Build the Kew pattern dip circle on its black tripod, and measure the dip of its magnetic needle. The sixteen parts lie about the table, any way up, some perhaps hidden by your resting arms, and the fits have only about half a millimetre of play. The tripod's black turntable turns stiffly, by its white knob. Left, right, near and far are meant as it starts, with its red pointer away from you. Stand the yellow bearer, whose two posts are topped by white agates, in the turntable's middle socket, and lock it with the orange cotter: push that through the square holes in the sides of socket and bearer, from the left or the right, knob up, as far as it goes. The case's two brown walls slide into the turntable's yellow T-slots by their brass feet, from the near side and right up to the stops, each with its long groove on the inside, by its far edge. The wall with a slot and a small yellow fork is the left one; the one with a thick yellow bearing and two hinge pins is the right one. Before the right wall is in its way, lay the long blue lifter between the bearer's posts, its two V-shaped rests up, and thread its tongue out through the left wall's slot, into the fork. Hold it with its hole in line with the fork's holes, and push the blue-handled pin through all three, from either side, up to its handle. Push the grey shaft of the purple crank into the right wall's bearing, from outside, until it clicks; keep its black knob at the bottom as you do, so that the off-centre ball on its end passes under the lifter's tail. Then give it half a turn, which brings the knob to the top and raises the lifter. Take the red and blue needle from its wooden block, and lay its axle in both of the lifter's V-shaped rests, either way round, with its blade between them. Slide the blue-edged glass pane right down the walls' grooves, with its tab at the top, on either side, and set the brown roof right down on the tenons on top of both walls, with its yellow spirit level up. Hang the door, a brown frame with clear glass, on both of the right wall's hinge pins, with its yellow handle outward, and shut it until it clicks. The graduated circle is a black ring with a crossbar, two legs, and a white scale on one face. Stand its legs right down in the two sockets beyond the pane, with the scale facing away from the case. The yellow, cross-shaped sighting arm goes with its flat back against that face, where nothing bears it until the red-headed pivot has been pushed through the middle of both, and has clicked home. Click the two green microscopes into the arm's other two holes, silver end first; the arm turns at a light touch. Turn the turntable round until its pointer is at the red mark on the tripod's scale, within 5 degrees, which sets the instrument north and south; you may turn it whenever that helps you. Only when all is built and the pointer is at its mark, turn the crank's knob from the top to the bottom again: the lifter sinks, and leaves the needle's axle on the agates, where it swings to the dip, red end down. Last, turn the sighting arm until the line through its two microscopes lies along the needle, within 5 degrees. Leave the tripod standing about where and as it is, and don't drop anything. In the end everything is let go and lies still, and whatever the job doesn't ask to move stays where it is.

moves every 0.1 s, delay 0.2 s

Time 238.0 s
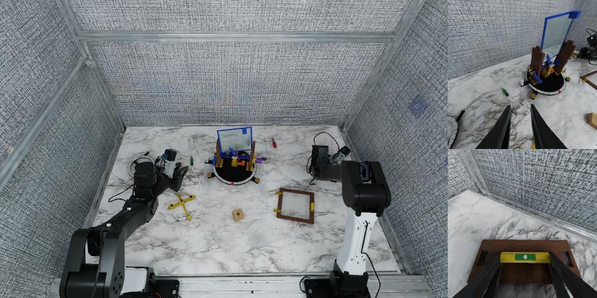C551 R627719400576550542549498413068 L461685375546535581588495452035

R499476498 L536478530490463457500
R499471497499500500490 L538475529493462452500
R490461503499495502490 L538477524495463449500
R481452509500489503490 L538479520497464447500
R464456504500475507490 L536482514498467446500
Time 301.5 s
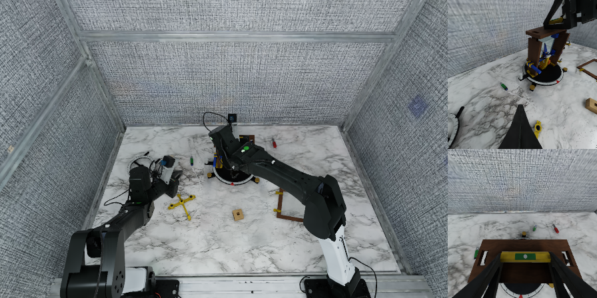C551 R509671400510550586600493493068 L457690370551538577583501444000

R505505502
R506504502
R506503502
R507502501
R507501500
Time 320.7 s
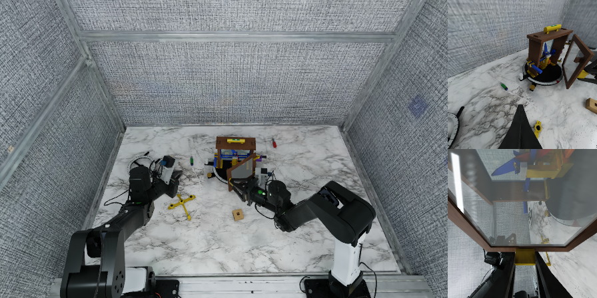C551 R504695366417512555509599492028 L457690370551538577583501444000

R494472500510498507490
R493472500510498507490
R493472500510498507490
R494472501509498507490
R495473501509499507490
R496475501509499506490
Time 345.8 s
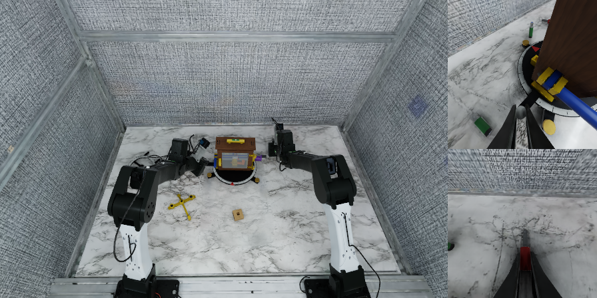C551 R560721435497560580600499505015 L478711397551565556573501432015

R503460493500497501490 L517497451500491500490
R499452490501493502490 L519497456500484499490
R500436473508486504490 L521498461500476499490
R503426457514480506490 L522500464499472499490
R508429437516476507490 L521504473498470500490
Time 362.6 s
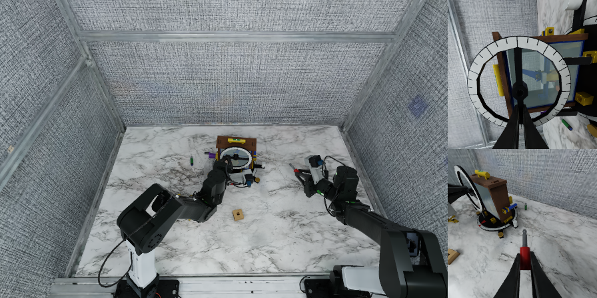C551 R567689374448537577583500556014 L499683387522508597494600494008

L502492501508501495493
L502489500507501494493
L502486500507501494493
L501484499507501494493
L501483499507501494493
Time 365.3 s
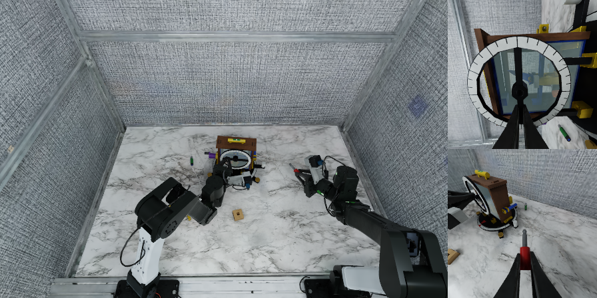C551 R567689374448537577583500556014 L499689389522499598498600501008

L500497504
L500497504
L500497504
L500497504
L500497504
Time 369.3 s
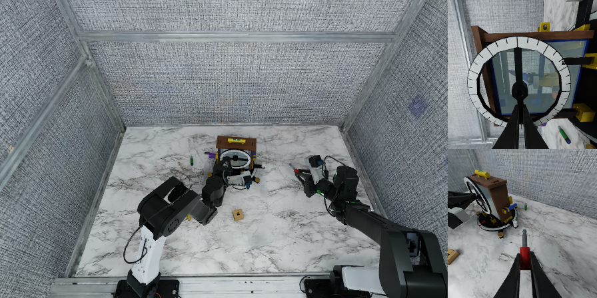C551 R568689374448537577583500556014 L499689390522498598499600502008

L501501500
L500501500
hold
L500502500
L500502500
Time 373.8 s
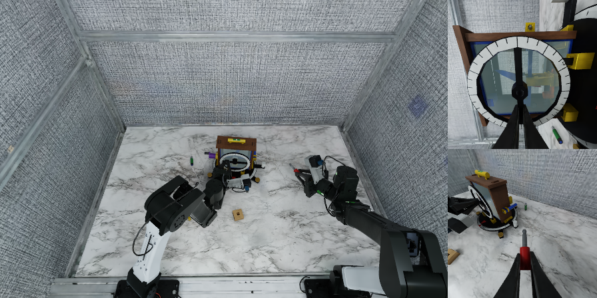C551 R568689374448537577583500556014 L499695390522498598500600502008

L502500500
L501500501
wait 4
L501500501500500501520
L501500501500500501520
L501500501500500501516
hold
hold
hold
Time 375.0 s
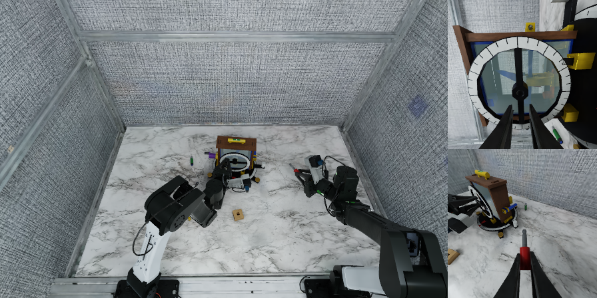C551 R568689374448537577583500556014 L499695390522497598500600503026

L500498491500500500500
L501495483501501499500
L497495477
L496492473502500498500
L492499469494498493518
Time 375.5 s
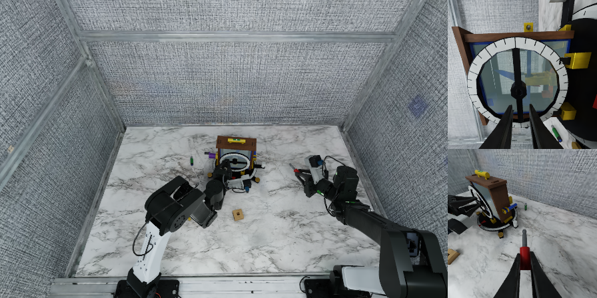C551 R568689374448537577583500556014 L499697387522500598498600501026

L490510465486497488518
L486514464475493477510
L484517466468490468500
L479517468464483462500
L475521466463478459500
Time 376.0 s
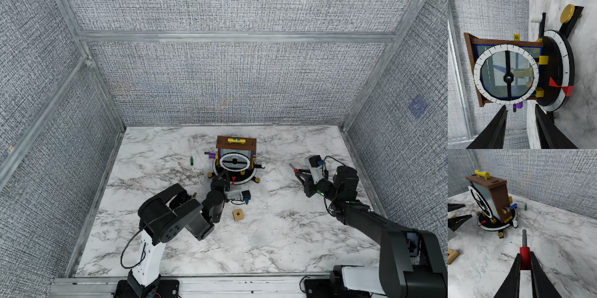C551 R568689374448537577583500556014 L497700376521512597508599486044

L475522466463474458500
L476521466465470458500
L471521463468464460500
L467518461471459461500
L459518456475454463500
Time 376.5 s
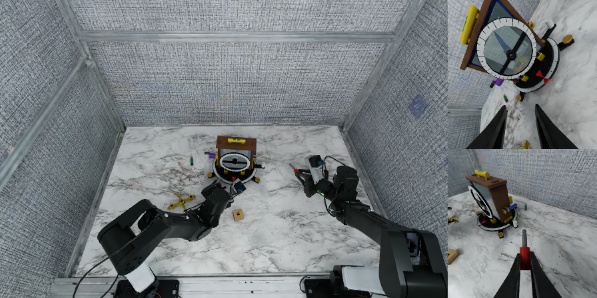C551 R568689374448537577583500556014 L493701365511540591560570462044

L453519453479450466500
L452515454485450470500
L453511456491450474500
L455506462496455479500
L458503467500459483500
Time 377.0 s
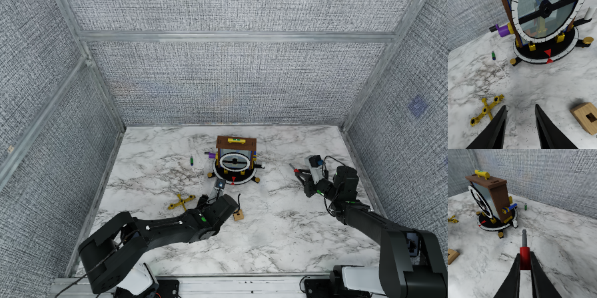C551 R568689374448537577583500556014 L484706349491564577596526490044

L462504472502465489500
L466506475503470494500
L465509476503476499500
L461513476502479503500
L465510480503483503500
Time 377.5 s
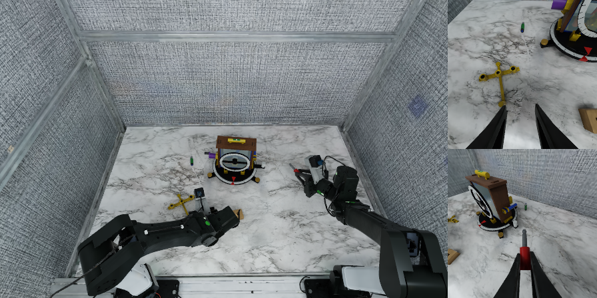C551 R568689374448537577583500556014 L476709339474569567595507530044

L468508482503486504500
L478502490504489502500
L486497497504491500500
L487497498503494502500
L488497498502496504500
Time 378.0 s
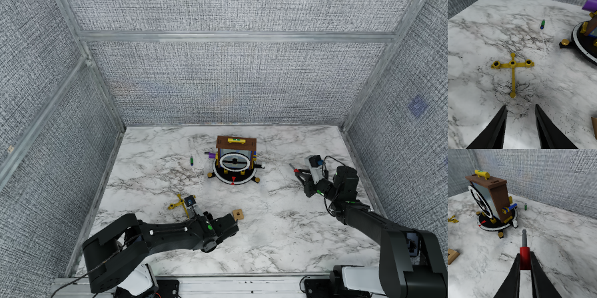C551 R568689374448537577583500556014 L472712335467569564588499547044

L488497497501497505500
L488497498501498506500
L488497498501498506500
L488497498501499507500
L490498498500499506500
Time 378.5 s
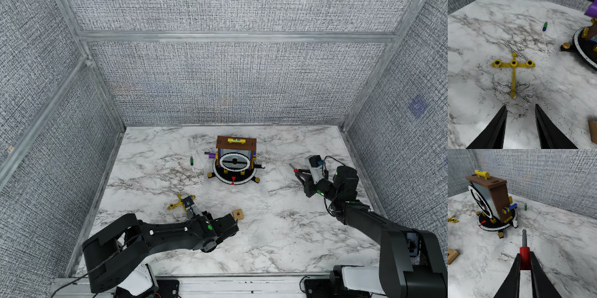C551 R568689374448537577583500556014 L472712335466569564587496550044

L492499498500499505500
L495499498
L498499499
hold
hold
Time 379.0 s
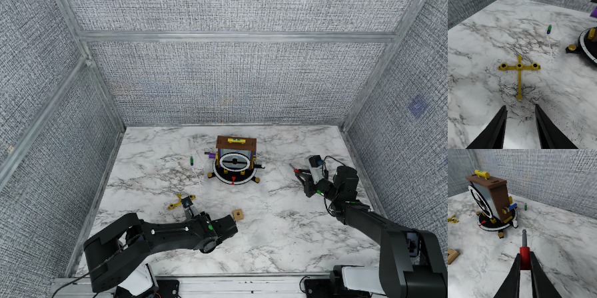C551 R568689374448537577583500556014 L468711334461566564586501551044

hold
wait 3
L497508504
L493516508501500501500
L491522510
L489527509501500503500
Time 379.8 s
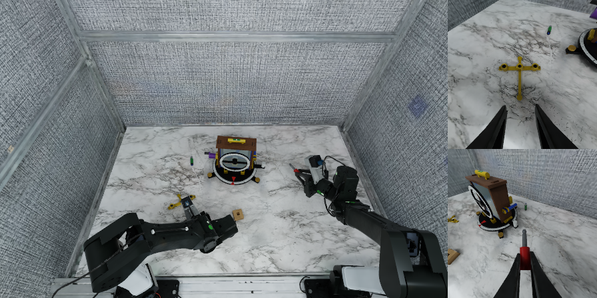C551 R568689374448537577583500556014 L469711335461566564586500551044

L492523509
L496520509
L498515507
L501512505501503499500
L500508503
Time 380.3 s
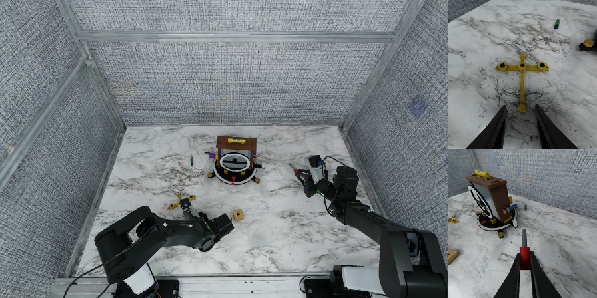C551 R568689374448537577583500556014 L465719338459565564585502553044

L498506502
L497506501
L496505499
L496505498
L495505497
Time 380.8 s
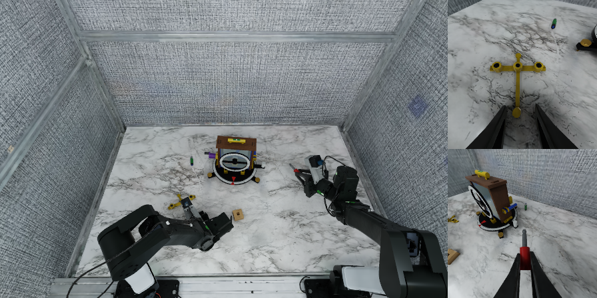C551 R568689374448537577583500556014 L467721339461565566586499551044

L495505497
L496505498
L498503499
hold
hold
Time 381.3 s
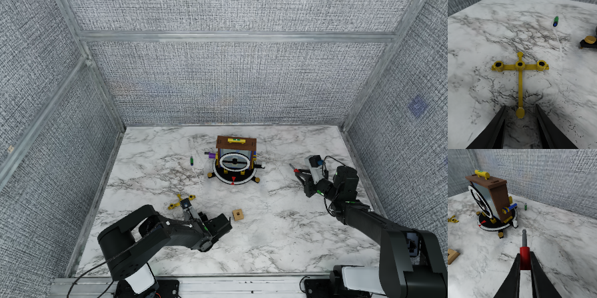C551 R568689374448537577583500556014 L465722339461565565586501551044

hold
L500501499499500500460
L500501499499499500460
L505494503501499498477
L510487507503499495491
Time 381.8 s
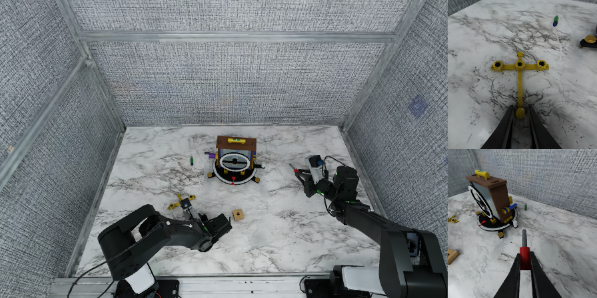C551 R568689374448537577583500556014 L465722339461565565586501550017

L508483506502500496491
L506481504501500497491
L503477501
L501475499499500499491
L505468500495506501491
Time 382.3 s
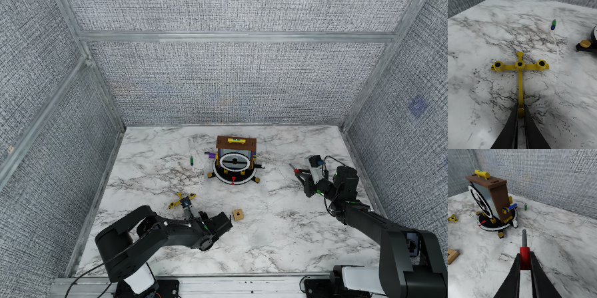C551 R568689374448537577583500556014 L466720340461565566586500551011

L508464501490511503491
L519461511486524502491
L527462520483536501491
L530466525484546503491
L533469527486554505491
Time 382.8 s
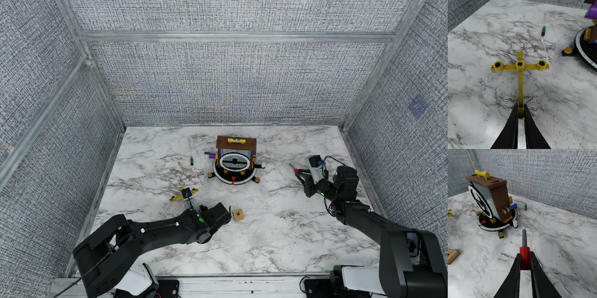C551 R568689374448537577583500556014 L467708341468570564591505541011

L533477524492560506491
L532483521497563507491
L534478521507564506491
L536474522514564505491
L537469524522562506491
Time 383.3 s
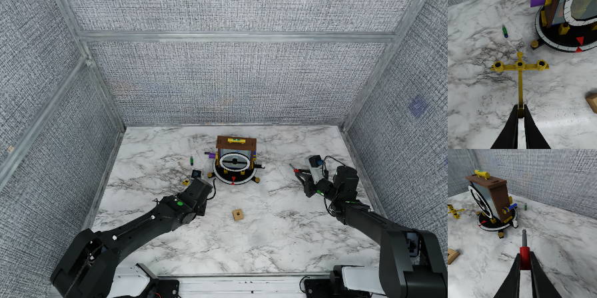C551 R568689374448537577583500556014 L469702349497580559597516484011

L538463527529560505491
L537467526534558506491
L535471526536555507491
L534470525541552509491
L533467524545550510491
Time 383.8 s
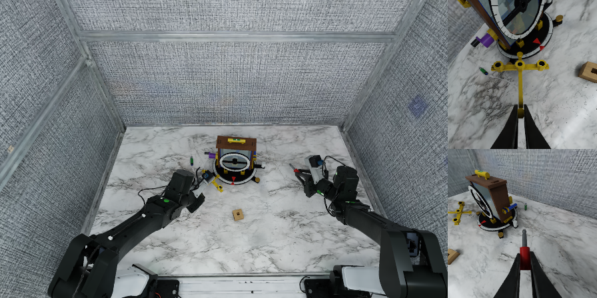C551 R568689374448537577583500556014 L473700357528572563565534432011

L532461522549547510491
L530457522553545510491
R494499504496505503490 L529457520555541511491
R489498508493510506490 L527459518556539512491
R480504510487516510490 L526453519556534512491
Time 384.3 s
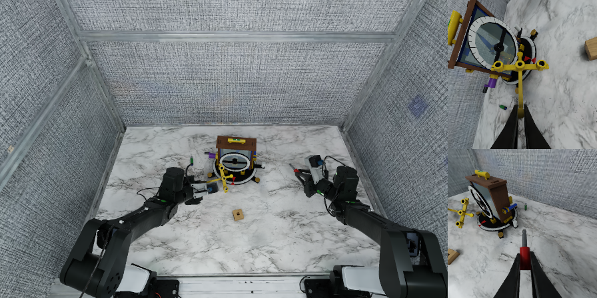C551 R568689374448537577583500556014 L478698367553552567518570431011

R475510510483520512490 L525447522555530510491
R464509509483527519490 L522450518550525508491
R455507508483533524490 L520453516545522507491
R440505501485534528490 L517458512539518506491
R434499498488536530490 L515463509534516505491
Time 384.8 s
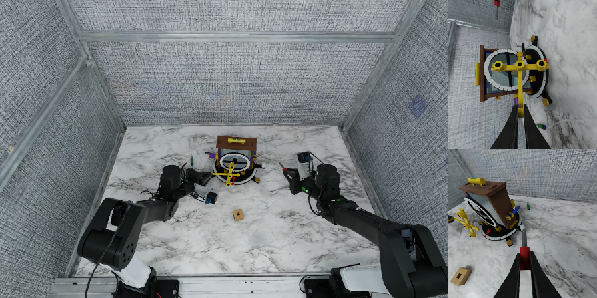C551 R554691375454543578589518542014 L483694375568530567486595472011

R438496494492534530490 L514468510528513502491
R444495491495532529490 L512473511523511501491
R457495491497529526490 L511478513517508499491
R463495491499526523490 L511480514513507498491
R472495492500522521490 L509488509508506497491
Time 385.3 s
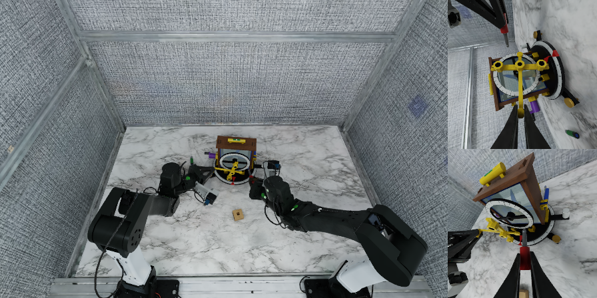C551 R522693368462544581586549513014 L486691379574519564476597499011

R476496492501519518490 L507495504503505497491
R482497493501516515490 L506493501503505497491
R483497494502513513490 L506487500504505497491
R485500497501508510490 L506487500504505497491
R486505499501504507490 L506487500504505497491
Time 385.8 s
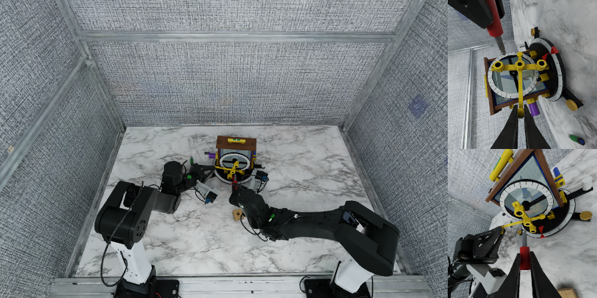C551 R508693362468539586575566497014 L487693382575519563475597501011

R499508506500504503490 L506487500504505497491
R511508510501505500490 L506487500504504497491
R512505509501505499490 L506487501504504497491
R509505507501504499490 L504488501504503498491
R507506503500503498490 L503491501503502498491
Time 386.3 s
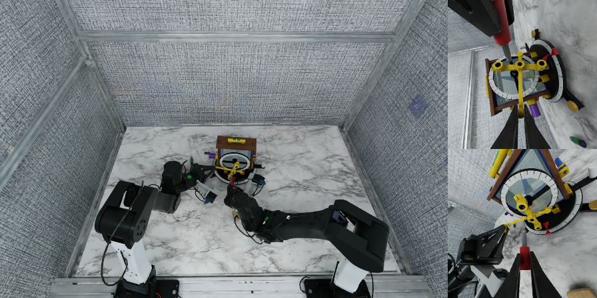C551 R505694362469537588570571495015 L487692381577518562476597502011

R505507501500502498490 L501495500
R505507501500502498490 L500498500
R505507501500502498490
R505507501500502497490
R505507501500502497490
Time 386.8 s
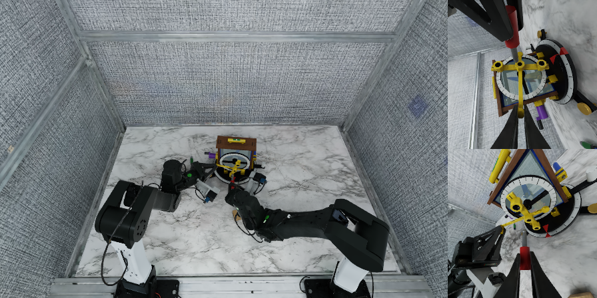C551 R506693363470536588570572494015 L488690382579514560478597506011

R504505500
R503502500
hold
hold
hold
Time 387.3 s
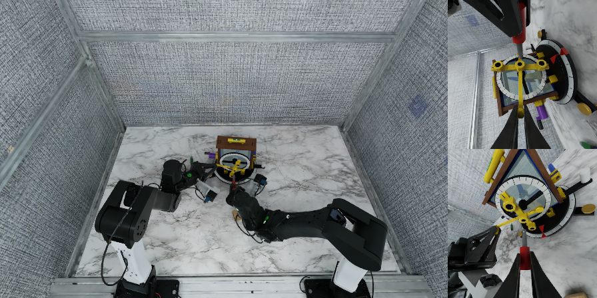C551 R507695363472537589571570493015 L488689382579514560478597506011

hold
R503505502500500499490
R507510503500500497490
R504504506502500498490
R498496508503499500490
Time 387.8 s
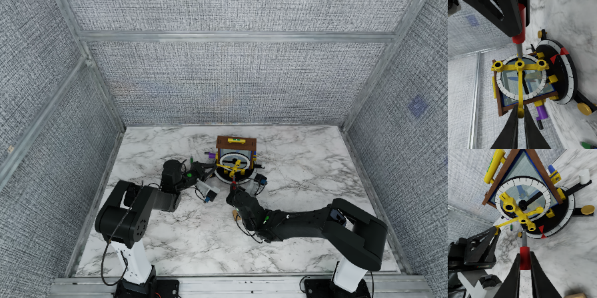C551 R508696364473537589572569493015 L488689382579514560478597506011

R494491507504498502490
R494491505503498503490
R494493504502498502490
R494495503
R494496502
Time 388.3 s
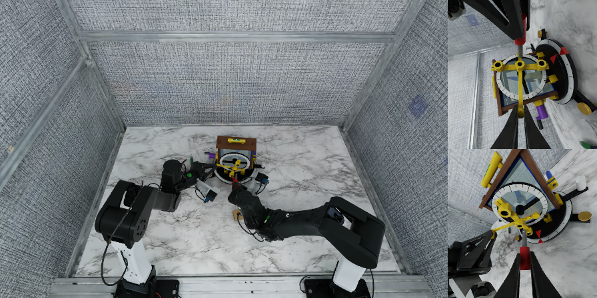C551 R510696366474535590573568494015 L488690382578514560478597506011

R494496502
R493496503
R493496503
R493496503
R492495502500498503490
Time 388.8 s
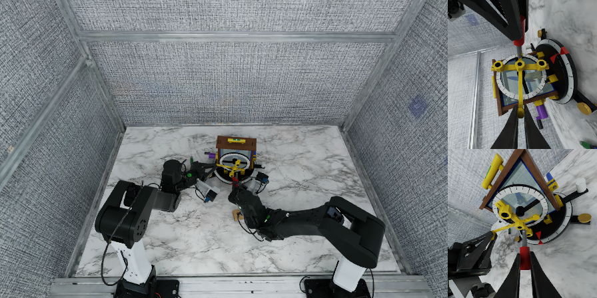C551 R510696367475535590573568495015 L488690382578514561478597506011

R491495502500498503490
R491495501500498503490
R491494501500498503490
R493495501500498503490
R495497500
R497499499
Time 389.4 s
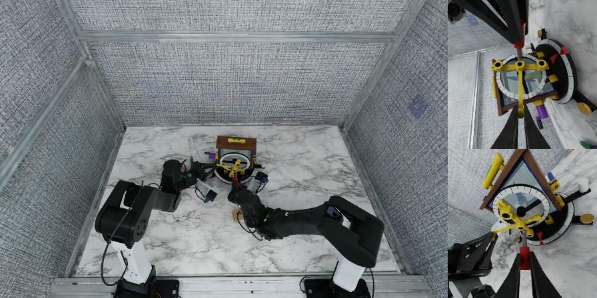C551 R509695367474534590573569495015 L488690382578514561478597506011

hold
hold
hold
hold
hold
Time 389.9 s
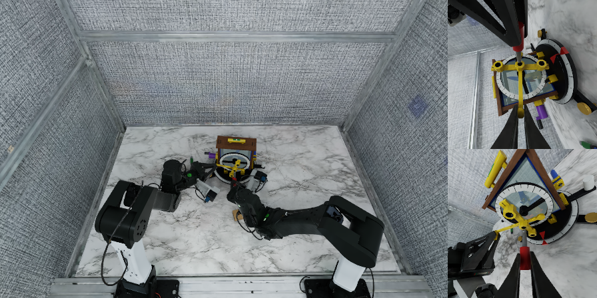C551 R508695367472534590572569496015 L488690382578514561478597506011

R500500501
R500501502500499499490
R500501502
R500501502
R501501503
R502501504
R502501504
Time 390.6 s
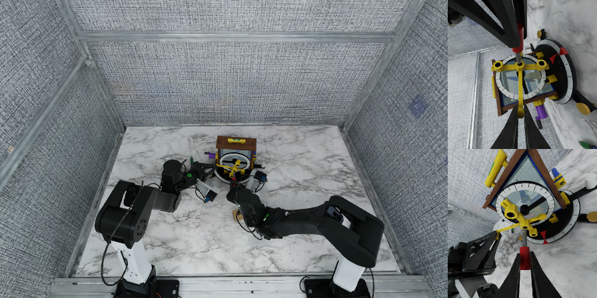C551 R508695367471534589571570496015 L488690382578515560478597505011

R502502503
R501501503
R501501502
R502501502
R502501501
R501501501
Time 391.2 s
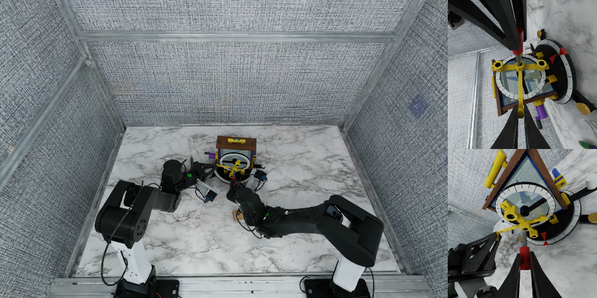C551 R508695368471534589571570496015 L488690382578515560478597505011

hold
hold
hold
hold
hold
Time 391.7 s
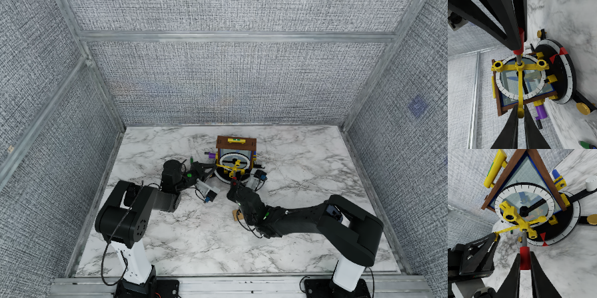C551 R508695368472535589572569496015 L488690382578515560478597505011

R500500501500500501490
R500499501500500502490
R500499502
hold
R500500502
hold
R500499503
R500499503
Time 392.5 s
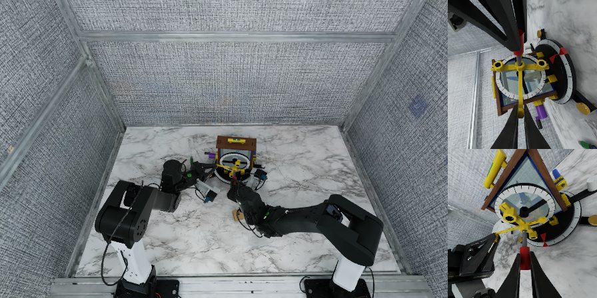C551 R508695369471534589572570497015 L488690382578515561478597505011

R500499505
R500498506
R500498508
R500498509
R501498509
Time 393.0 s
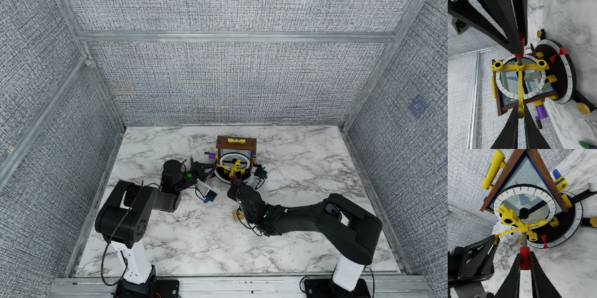C551 R508695370471534589571570496015 L488690382578515561478597505011

R501498510
R502497510 L502500499
R503497510 L503500498
R504497510 L504499497
R505497510501503500490 L503499497
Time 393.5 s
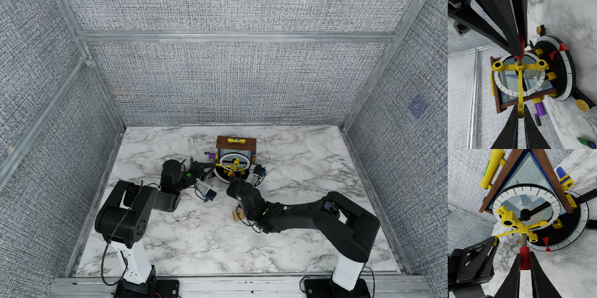C551 R507696372469535588571570497015 L487690383577515563477597505011

R506497509501503500490 L504499497
R507497508501503500490 L504499496
R507497508501504500490 L505499496
R507497508501504500490 L505499496
R507497507501504500490 L505499496
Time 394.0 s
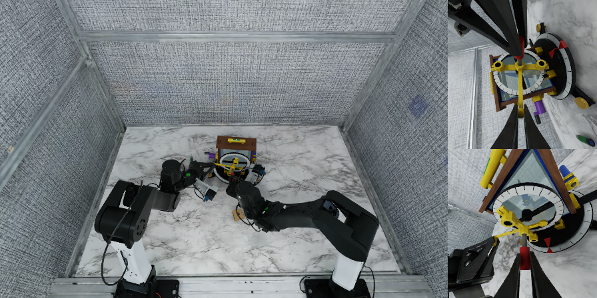C551 R506696373468535588571570498015 L486690383576515563477597505011

R506497506501503500490 L504499497
R503498502
R501498501
R501498500 L499500502
L498500502
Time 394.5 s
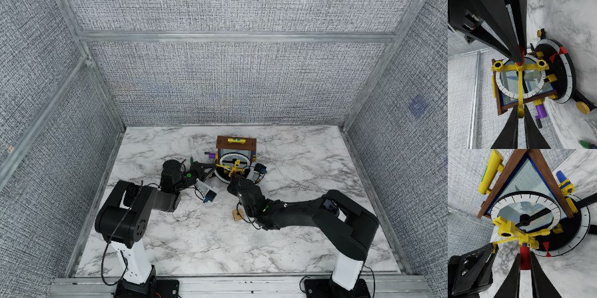C551 R508695375470535589571571497015 L488690382578515560478597505011

L498500502
L498500502
L498500502
L498500502
L498500502
L498500502
L498500502
L498500502
L498500502
L498500502
L498500502
L498500502
L498500502
L499500502
L499501502
L499500502500498501520
L498500502500498501520
L499500501500499500516
R496500499 L500497501
R495501498 L500496500
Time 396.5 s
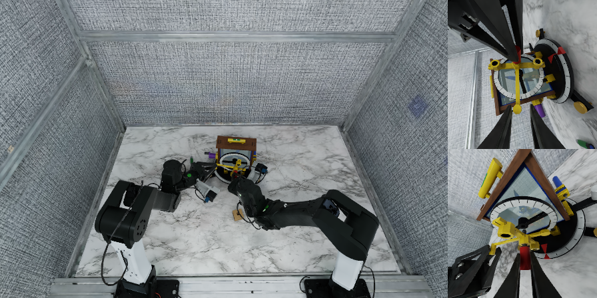C551 R509695375473534590571570495015 L488691382578516561477597504029

R495501498 L501496500
R495501498 L495510491496501501500
R496501498 L489523482491501503500
R497501499 L484521478491501503500
R498501499 L481514478493501502500
L481502481497502500500
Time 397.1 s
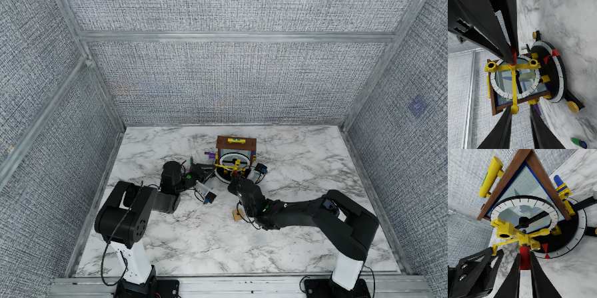C551 R509695375472534590571570496015 L486694380577519561476597500029

L482497481
L486485488504503499500
L491473495509503498500
L496477498508503498500
L499486498505503499500
